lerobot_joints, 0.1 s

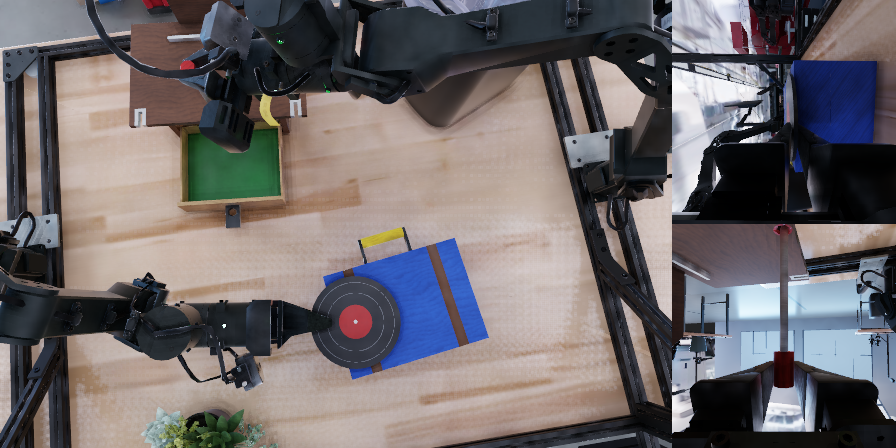R joints -15 116 90 4 3 2, 166 124 231, 29 88 -37, -95 32 0, 17. L joints -25 120 34 81 -16 88, -145 18 113, -14 -99 -7, 1 7 -100, 4. Camera -121 -3 697, 17 -3 -98, -15 -99 0
{"right_j1.pos": -15.2, "right_j2.pos": 116.3, "right_j3.pos": 90.2, "right_j4.pos": 4.2, "right_j5.pos": 3.2, "right_j6.pos": 1.6, "right_grip.pos": 21, "left_j1.pos": -24.5, "left_j2.pos": 119.9, "left_j3.pos": 34.0, "left_j4.pos": 81.3, "left_j5.pos": -16.5, "left_j6.pos": 88.4, "left_grip.pos": 5}

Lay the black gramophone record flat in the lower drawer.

{"right_j1.pos": -15.2, "right_j2.pos": 116.3, "right_j3.pos": 90.3, "right_j4.pos": 4.2, "right_j5.pos": 3.2, "right_j6.pos": 1.6, "right_grip.pos": 9, "left_j1.pos": -24.8, "left_j2.pos": 117.7, "left_j3.pos": 33.7, "left_j4.pos": 78.7, "left_j5.pos": -16.9, "left_j6.pos": 88.4, "left_grip.pos": 0}
